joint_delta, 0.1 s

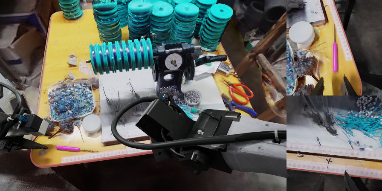R joints 54 88 49 -34 16 40, 220 -86 43, 38 8 -92, 19 -98 0, 29. L joints 7 100 54 -60 41 114, 238 228 44, -12 -68 -73, -98 18 0, 29. Camera 43 -4 560, 53 -6 -85, -7 -100 2

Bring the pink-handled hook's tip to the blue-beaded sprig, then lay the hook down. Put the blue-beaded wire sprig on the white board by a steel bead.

R508518494521512509499 L485503482527519472499
